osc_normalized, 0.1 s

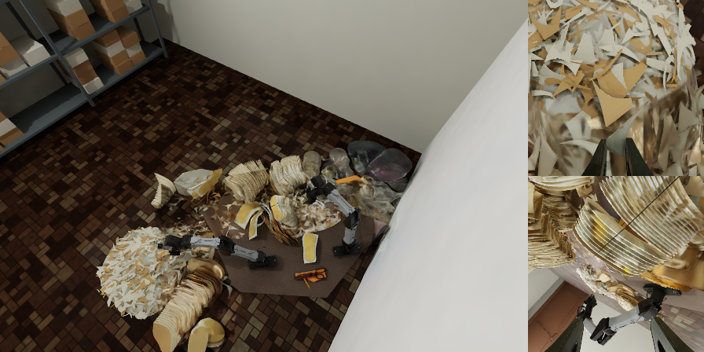R 320 -15 291, 7 69 -72, -73 -45 -51, 61. L 131 919 167, 13 61 -78, 99 -9 10, 18. Camera -552 382 1973, 55 -8 -83, -15 -99 0

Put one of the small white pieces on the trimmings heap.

[0.000, 0.000, 0.000, 0.000, 0.000, 0.000, -0.34, 0.000, 0.019, -0.039, 0.000, 0.000, 0.000, 0.72]
